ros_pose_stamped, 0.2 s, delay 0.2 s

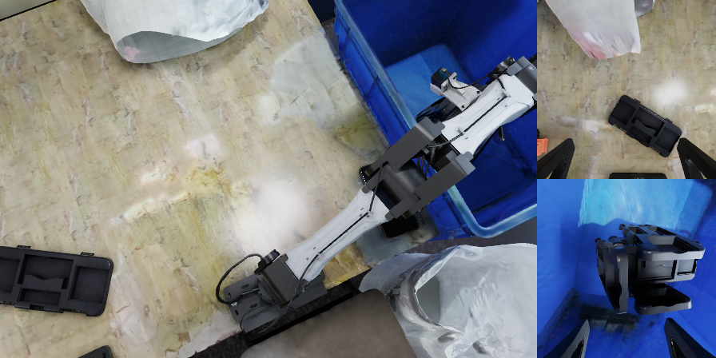R 134 -728 49, 15 -15 -98, 29 -94 18, 70. L 268 261 309, 46 0 -89, 1 -100 0, 95. Camera -5 -204 858, 24 -11 -96, -42 -91 0
right_pose: {position: {x: 0.1341, y: -0.7279, z: 0.0490}, orientation: {x: 0.983, y: 0.153, z: 0.061, w: 0.084}}
right_gripper: {position: 0.0701}
left_pose: {position: {x: 0.2682, y: 0.2613, z: 0.3094}, orientation: {x: 0.972, y: 0.003, z: 0.236, w: 0.000}}
left_gripper: {position: 0.0946}

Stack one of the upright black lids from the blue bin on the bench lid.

right_pose: {position: {x: 0.1333, y: -0.7243, z: 0.0427}, orientation: {x: 0.983, y: 0.154, z: 0.064, w: 0.073}}
right_gripper: {position: 0.0697}
